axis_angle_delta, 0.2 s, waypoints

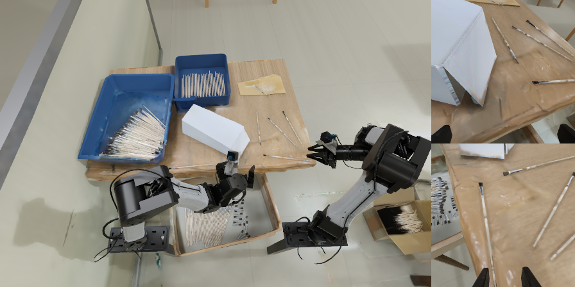R 293 -345 55, 31 78 -55, 93 -37 -1, 30. L 244 -65 60, 79 -44 -42, -37 -90 23, 95. Camera -102 25 861, 49 0 -87, -3 -100 -2

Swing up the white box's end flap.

right position: 0.0 0.0 0.0; gripper: 2.9
left position: 0.5 -0.5 -0.2; rotation: -0.85 -0.05 -0.52 2.7
